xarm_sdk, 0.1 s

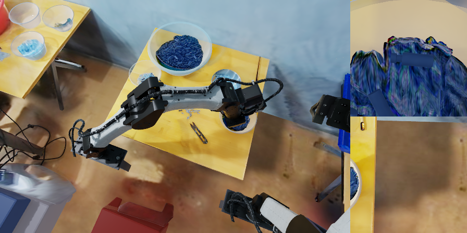R 275 -348 315, 48 3 -88, 3 -100 -1, 94. L 308 -157 44, 20 -32 -93, -85 -52 -1, 21. Camera -51 -36 797, 35 13 -93, 35 -94 0
right.set_servo_cartesian([274.9, -347.6, 315.5, -179.2, -28.6, 1.5])
right.set_gripper_position(850)
left.set_servo_cartesian([307.9, -156.9, 44.0, -179.6, -22.3, -58.6])
left.set_gripper_position(187)

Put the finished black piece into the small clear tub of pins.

right.set_servo_cartesian([274.8, -347.5, 315.6, -179.2, -28.6, 1.5])
left.set_servo_cartesian([300.2, -147.2, 94.7, -180.3, -22.2, -58.7])
left.set_gripper_position(193)
